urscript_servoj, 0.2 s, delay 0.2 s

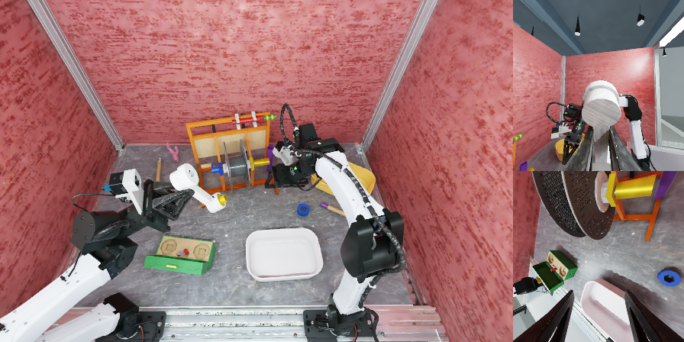R joints 14 99 95 -66 -29 2, 356 -129 218, 17 53 -83, 35 -82 -45, 66. L joints -32 50 38 51 39 -27, 171 75 456, 19 -86 48, -98 -20 2, 18. Camera -131 -60 883, 63 -1 -77, -1 -100 0
servoj([0.2470, 1.7337, 1.6648, -1.1487, -0.5047, 0.0282]) # right
rq_move(72) # right
servoj([-0.5636, 0.8759, 0.6594, 0.8848, 0.6816, -0.4740]) # left
rq_move(206) # left

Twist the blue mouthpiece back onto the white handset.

servoj([0.1208, 1.7860, 1.4016, -0.9244, -0.2175, -0.3080]) # right
rq_move(69) # right
rq_move(247) # left
